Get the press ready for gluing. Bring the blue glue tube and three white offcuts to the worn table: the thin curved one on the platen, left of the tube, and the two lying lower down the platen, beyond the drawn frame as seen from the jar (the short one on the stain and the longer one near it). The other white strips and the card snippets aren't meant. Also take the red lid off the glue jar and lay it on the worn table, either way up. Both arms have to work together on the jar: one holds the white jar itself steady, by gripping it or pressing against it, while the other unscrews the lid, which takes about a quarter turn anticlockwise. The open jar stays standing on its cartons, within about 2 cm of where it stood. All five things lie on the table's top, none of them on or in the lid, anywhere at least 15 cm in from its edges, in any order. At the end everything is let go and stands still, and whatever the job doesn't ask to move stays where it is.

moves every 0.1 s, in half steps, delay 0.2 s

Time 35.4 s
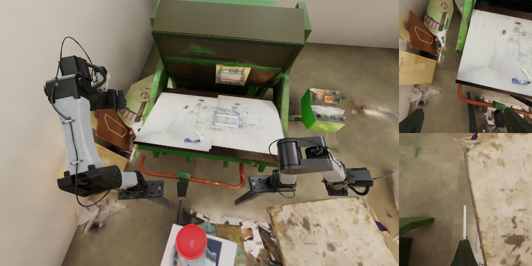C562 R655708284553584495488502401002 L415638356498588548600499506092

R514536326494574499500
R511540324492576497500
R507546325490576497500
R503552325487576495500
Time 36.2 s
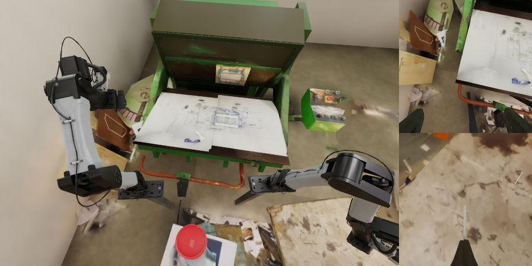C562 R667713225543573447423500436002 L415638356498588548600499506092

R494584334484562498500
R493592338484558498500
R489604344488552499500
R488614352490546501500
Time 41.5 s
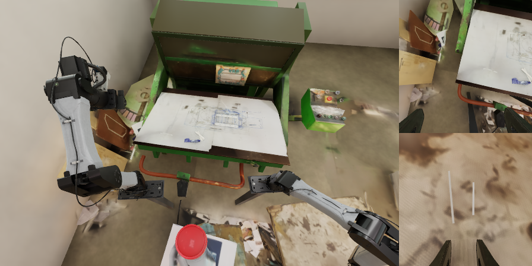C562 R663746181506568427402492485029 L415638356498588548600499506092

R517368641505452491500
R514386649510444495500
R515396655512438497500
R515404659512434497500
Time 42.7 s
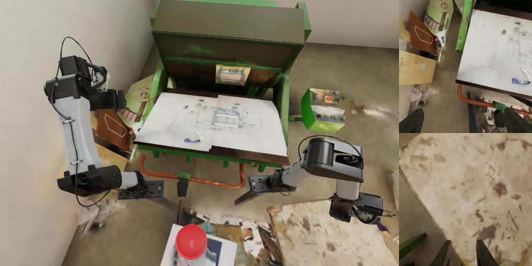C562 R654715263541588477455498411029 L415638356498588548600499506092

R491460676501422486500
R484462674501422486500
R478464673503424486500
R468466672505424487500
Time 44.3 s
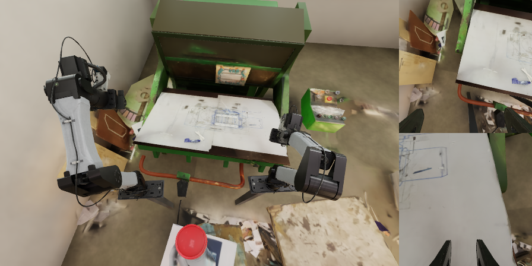C562 R598711355510589544598500478029 L415638356498588548600499506092

R324442555519422512500
R318446551514422517500
R313450546512422521500
R310450546510426525500
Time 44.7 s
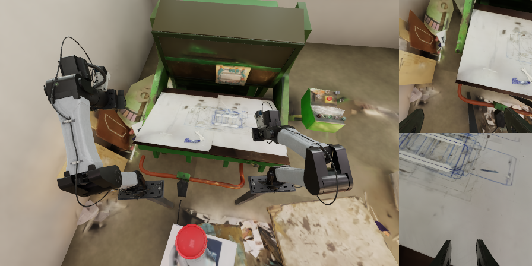C562 R570710359487590543598504521029 L415638356498588548600499506092

R303452541509428527500
R301456539507432527500
R298460535505436530500
R298464533505442530500
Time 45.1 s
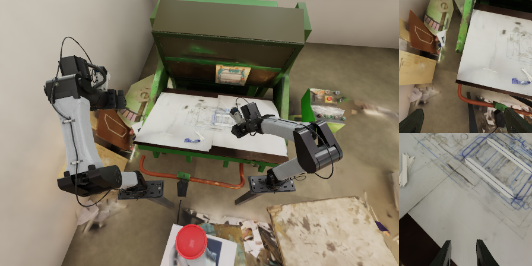C562 R542710363465589529582513556029 L415638356498588548600499506092

R298466531503444530500
R298466529503450528500
R299468525500454526500
R305472520502460522500
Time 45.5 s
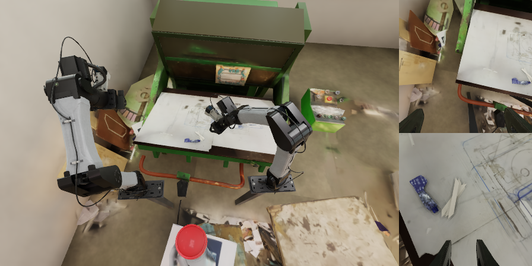C562 R512712367451586512560524576029 L415638356498588548600499506092

R309474520504466520500
R331472518506474518500
R351470518505480516500
R385466515507486515500
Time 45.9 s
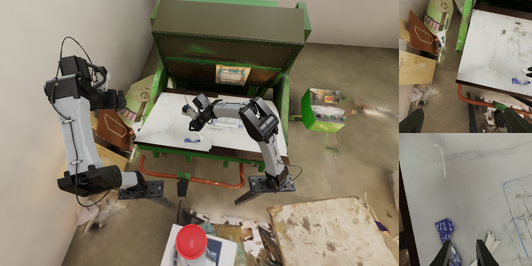C562 R483716370445584499543530585029 L415638356498588548600499506092

R407462515507490515500
R441458510505492514500
R459456508505494512500
R470454505505496512500
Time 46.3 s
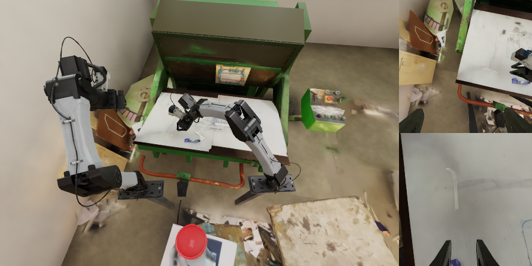C562 R468718372444583495537530588029 L415638356498588548600499506092

R470456505507496513500
R472456505507496513500
R472456503505496512500
R474460502505496512500
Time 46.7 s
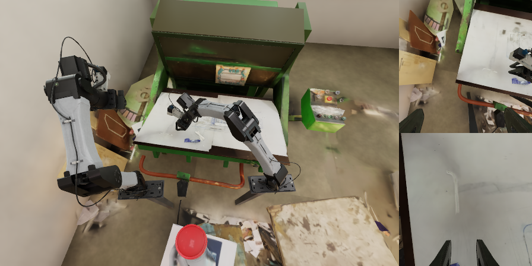C562 R467718372444583495536530588029 L415638356498588548600499506092

R480466502505498510500
R492480499
R496484502
R498484502
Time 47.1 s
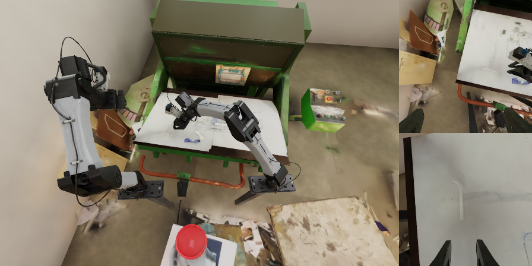C562 R464715372441581495534530589029 L415638356498588548600499506092

R498484502
R498486502
R500486502
R500486502
R500486502
R500490502
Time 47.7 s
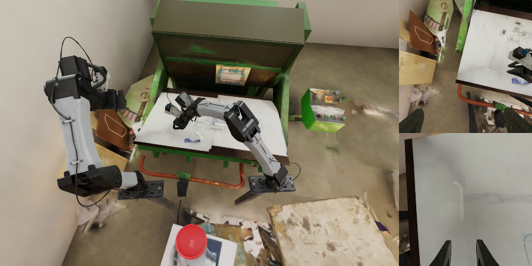C562 R463714372441580495534530589029 L415638356498588548600499506092

R502498500
hold
R502504500
R502504500
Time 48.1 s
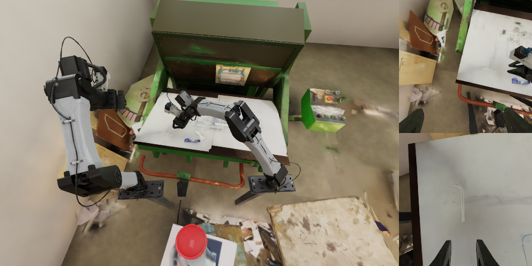C562 R463713373440580496534530589029 L415638356498588548600499506092

R502504500
hold
R502504500
R502504500
R502504500
hold
R496510498
R488518499
R474536496500498500500
R461554496500496500500
R453578492498494498500
R455606488496494496500
R467612487495496494500
R477602486495498494500
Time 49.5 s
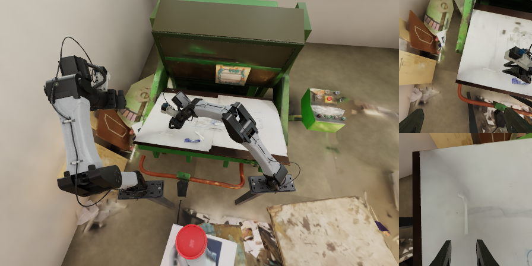C562 R457714373437578496531529591029 L415638356498588548600499506092

R483580490495500494500
R485564493
R489560495
R494564497
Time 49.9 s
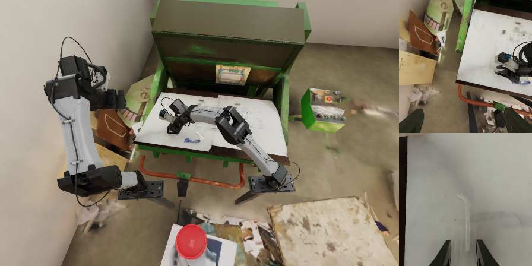C562 R453725370438578494529530591029 L415638356498588548600499506092

R498562496
R500558496497500494500
R500550498
R500546498
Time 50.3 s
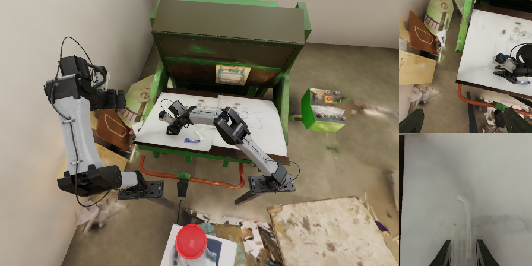C562 R452727370438578494529530591029 L415638356498588548600499506092

R502548498497500494500
R500546498497500494500
R502542496497500494500
R502528498
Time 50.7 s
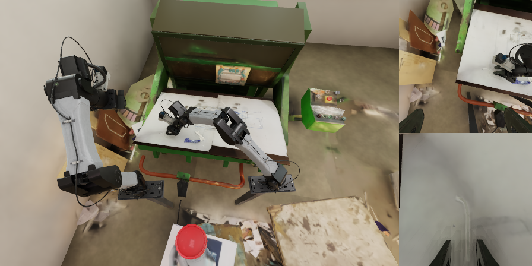C562 R451728370438578494529530591029 L415638356498588548600499506092

R502514498
R504512498
R504512496
R504512496
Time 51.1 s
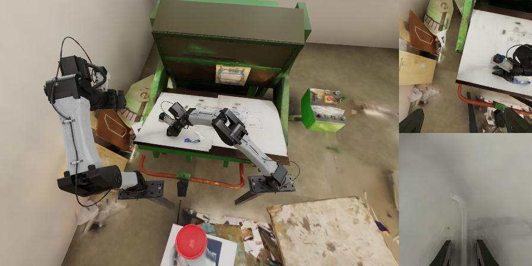C562 R451731370438578494530530591029 L415638356498588548600499506092

R504512496
R504512496
R504510496
R504510496
R504510498
R504510498
R504510496
R504510496
R504508496
R504508496
R504510496500500498495
R504510496500500498495
R504510496500500498492
R506510495498500498492
R506510495498500498492
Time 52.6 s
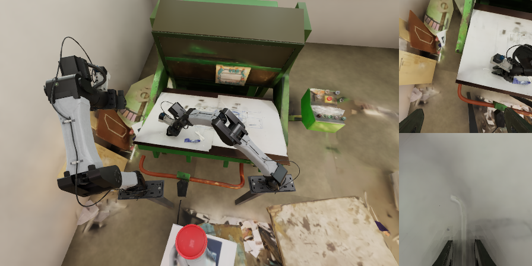C562 R451731370438578494529530591024 L415638356498588548600499506092

R508510497498500496492
R508502501498500496493
R509492505500502496494
R511472513500502498495
